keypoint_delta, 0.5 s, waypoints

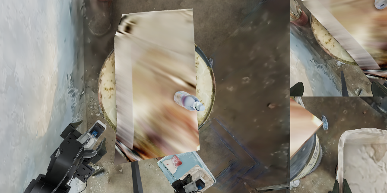R 307 903 -466, 55 74 38, 68 -13 -73, 6. L -106 667 -174, 33 86 38, 75 0 -66, 92. Camera 1850, 10 99 -8, 99 -10 0

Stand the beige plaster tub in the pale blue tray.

R580674394490511491483513501 L500500500
